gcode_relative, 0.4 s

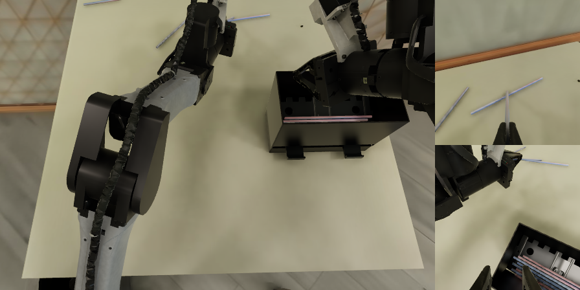R 387 -122 250, 55 40 -73, 45 -88 -15, 30. L 640 -5 108, 89 -33 -32, -35 -94 0, 5. Camera 101 44 654, 38 -4 -92, -5 -100 2

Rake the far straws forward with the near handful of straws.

T1 G91 G1 X-0.6 Y-0.3 Z0.3 A-0.1 B0.2 C-0.1 S31.0
T2 G91 G1 X-56.5 Y-2.5 Z0.4 A1.3 B3.9 C-2.1 S2.8
